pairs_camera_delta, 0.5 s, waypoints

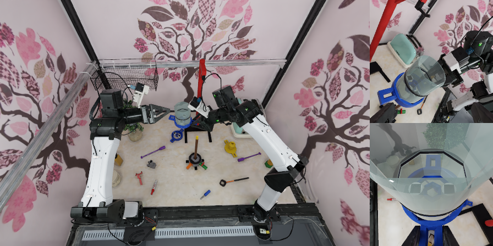R 43 -2 680, -75 22 63, 32 -72 62, 24. L -88 -47 595, 90 -18 41, 43 9 -90, 87. Camera 894, -1 -65 -76

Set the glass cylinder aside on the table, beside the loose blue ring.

R: rotation rx=+0.0 ry=+0.1 rz=+0.0 grip=-24 | L: position x=+25 y=-7 z=+20 rotation rx=+32.5 ry=-12.6 rz=+14.8 grip=+1
